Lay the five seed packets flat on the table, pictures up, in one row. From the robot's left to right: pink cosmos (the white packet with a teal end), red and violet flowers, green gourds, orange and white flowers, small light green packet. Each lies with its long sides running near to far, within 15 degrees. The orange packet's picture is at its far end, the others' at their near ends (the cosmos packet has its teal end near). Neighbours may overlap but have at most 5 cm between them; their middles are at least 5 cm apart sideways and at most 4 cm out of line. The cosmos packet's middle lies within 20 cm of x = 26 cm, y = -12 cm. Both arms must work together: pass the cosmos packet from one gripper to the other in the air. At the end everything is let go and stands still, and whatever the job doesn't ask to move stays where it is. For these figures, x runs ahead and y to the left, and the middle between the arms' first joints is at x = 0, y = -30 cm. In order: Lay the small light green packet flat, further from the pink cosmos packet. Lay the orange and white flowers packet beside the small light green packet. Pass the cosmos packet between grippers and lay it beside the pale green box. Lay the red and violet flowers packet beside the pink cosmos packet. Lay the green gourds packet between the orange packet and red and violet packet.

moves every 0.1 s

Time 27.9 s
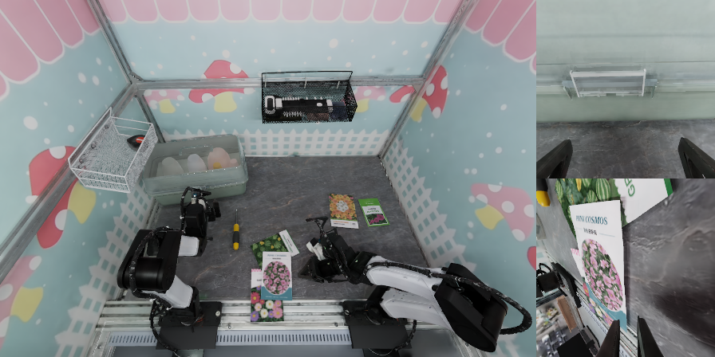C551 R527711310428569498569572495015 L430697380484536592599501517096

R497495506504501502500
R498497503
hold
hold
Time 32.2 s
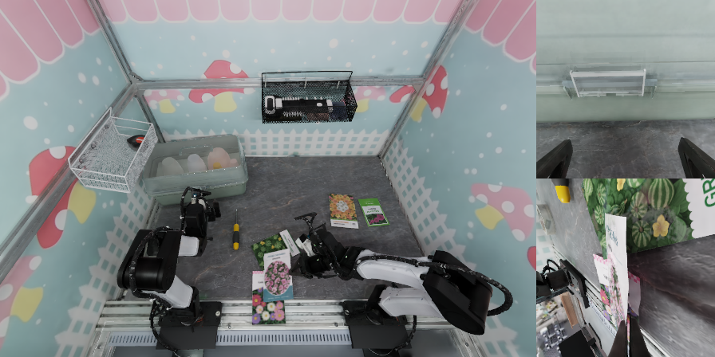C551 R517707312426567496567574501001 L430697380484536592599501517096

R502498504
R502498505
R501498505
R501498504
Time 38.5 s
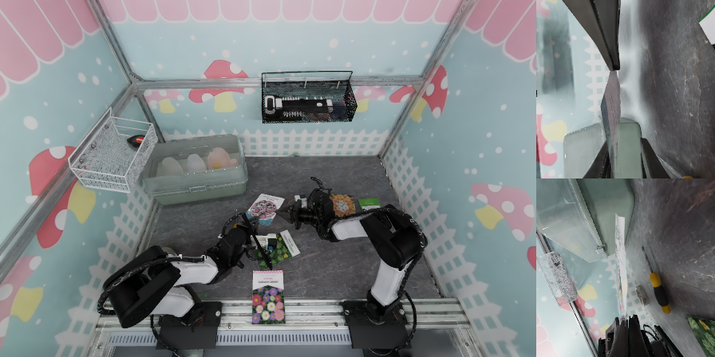C551 R506692365409527531515592464000 L488691355539530587495595469022

L502492502503501496492
L502493501503501497500
L502493501502501497500
L502494501502501497500
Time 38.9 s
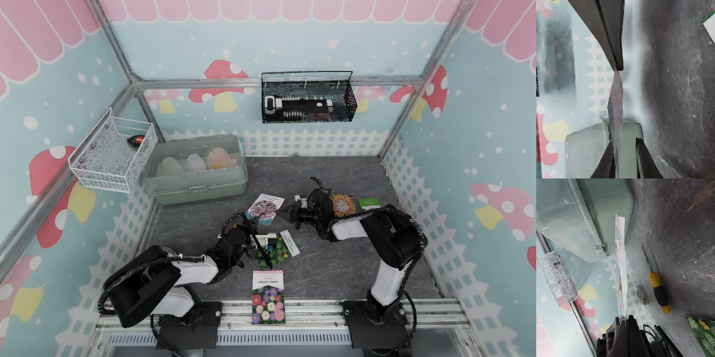C551 R506692365409527531515592464000 L488690355540529587496595470018

L501495501502501497482
L501496500502501498482
L500499500501500499494
hold
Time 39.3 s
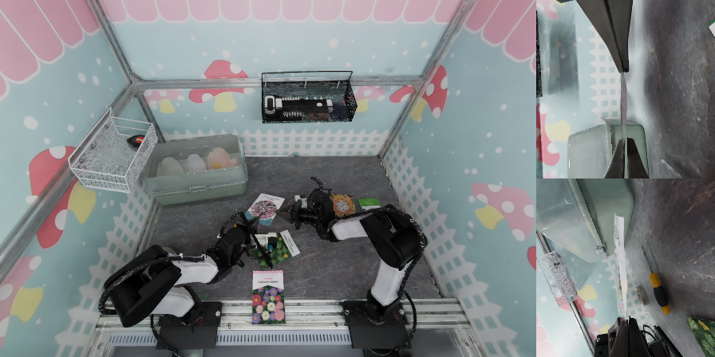C551 R506692365409527531515592465001 L488689356541527587497596471003

hold
hold
hold
hold
hold
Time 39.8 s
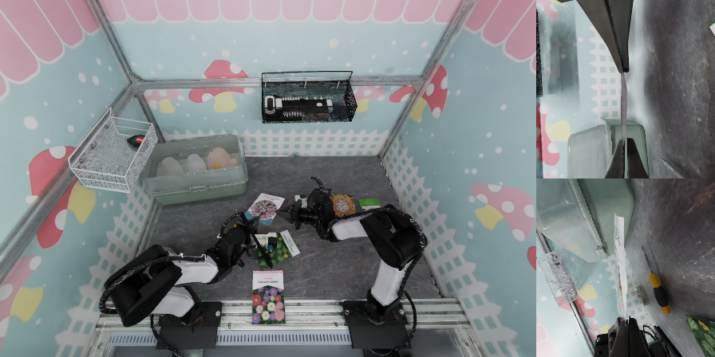C551 R506692366409527531515592465000 L488689356541527587498596471003

hold
hold
hold
R501500499499500500514
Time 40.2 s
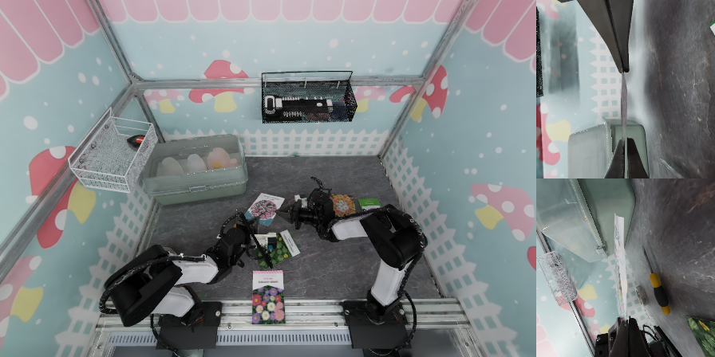C551 R506692365409526531515592465002 L488689356541527587498596472003

R502500498499500500512
R506500495499499499514
R510498493500498499505
R522501485499497496500
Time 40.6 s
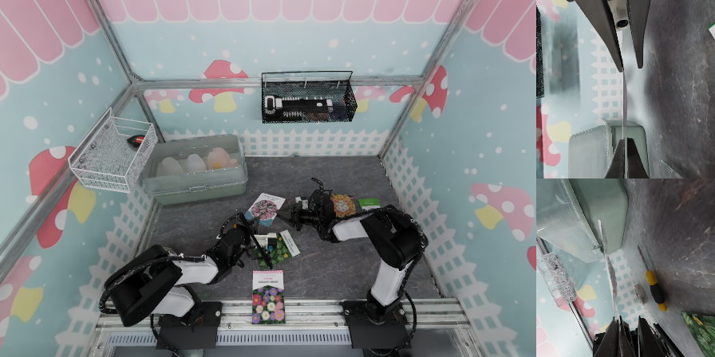C551 R508694364409528530516591462017 L489689355542526587498596472003

R532503478498497493500
R530505463499495488500 L496503501498498501498
R521503452502492486500 L494507501497497502498
R504501438506486484500 L484512499494491504498
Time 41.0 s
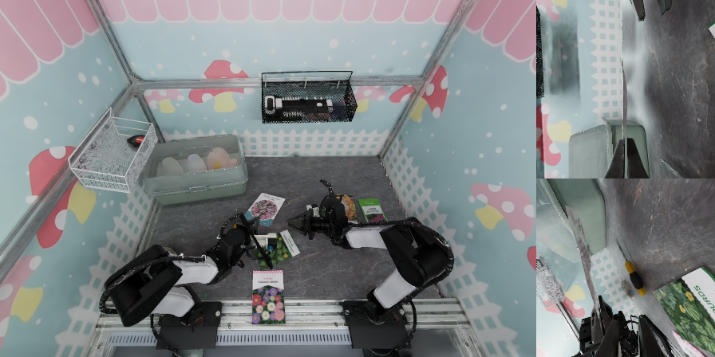C551 R518696353412539526526587458017 L488689355541527587498596472003

R492505429508482481500 L475516496491485506498
R491512423508481479500 L480511504490478506498
R498518424509482479500 L489504513491473505497
R508521427510484480500 L507510529491474506497
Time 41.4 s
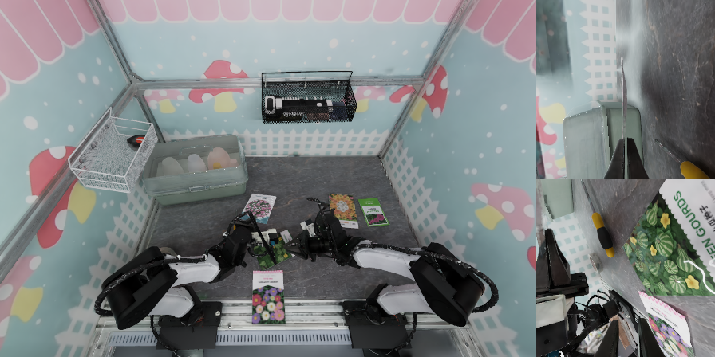C551 R514697330415552512546583469017 L485690357526532591499594467003

R512520430511486482500 L517520539491475508498
R511516436512486486500 L510538530491480509498
R508513441513486490500 L502546516492485509497
R507514454511488492500 L494538504495490506498
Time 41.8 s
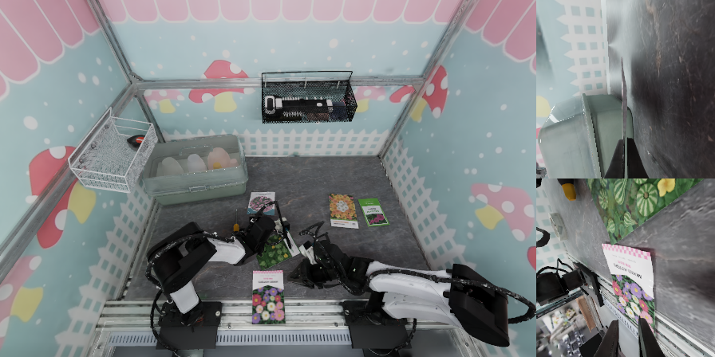C551 R517703305422563500563577487017 L491698368505539592500592461003

R506517462509489494500 L495526501497494503497
R504515480507495496500 L499513500498496500514
R501511491506498498500 L501510498497497498506
R497501502505500501500 L501517494494498499507
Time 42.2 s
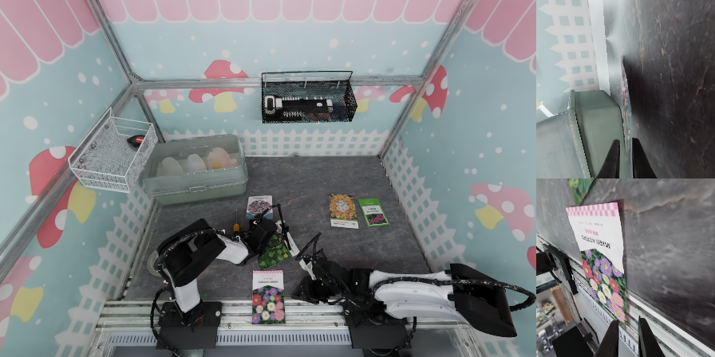C551 R520711293429570495571571497017 L489704368500542591500591458011

R494495505504501503500 L501524490492499500500
R493492505504500504500 L501530488490499501506
R493492504504500504500 L500534486488500502500
R494492504503500504500 L496536483486499503507
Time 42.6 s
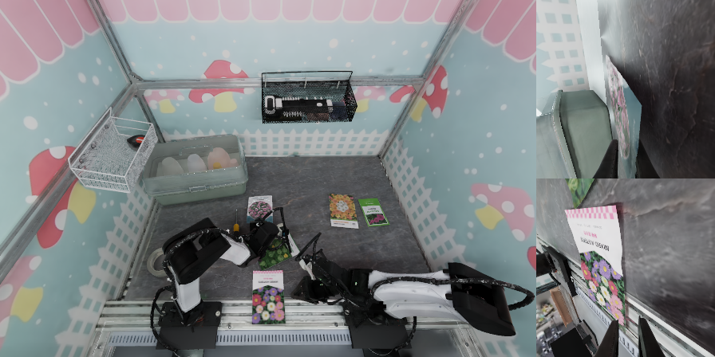C551 R520711294429570495571571497017 L489709366499547589501589453015

R494493503503500504500 L492536481485498504505
R495493503503500503500 L497523479487500503500
R496495502502499502500 L503511478489501501500
R497496501 L504506482492502500500
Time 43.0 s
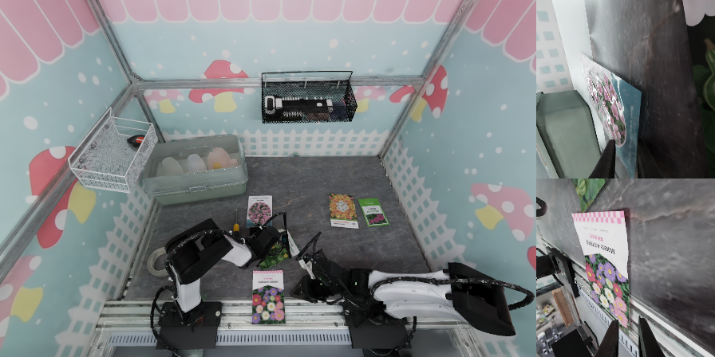C551 R519711295428569497569572498017 L489715360498555583499583445019

R498496500 L502501488495501500500
R498496500 L500501494496500500500
R498496500 L498503495496500501500
R498497500 L499503495496500501500
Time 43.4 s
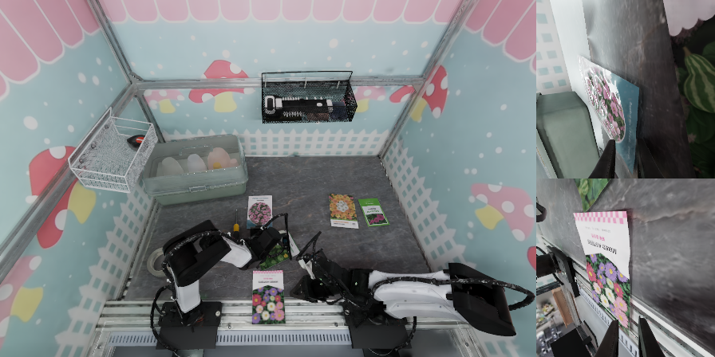C551 R519710295428569497569572499017 L489715359499556583500583444019

R498497500 L499502496497500501500
R498498500 L500501497
R499498500 L501499498
L502499499
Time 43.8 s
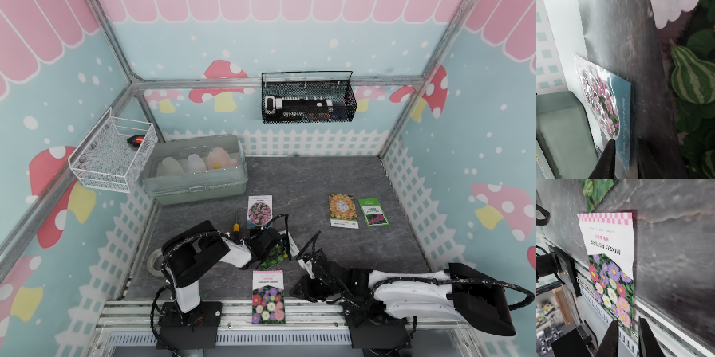C551 R518710295427568497568573500017 L489716358498558581499581442019

L502499500
hold
hold
hold
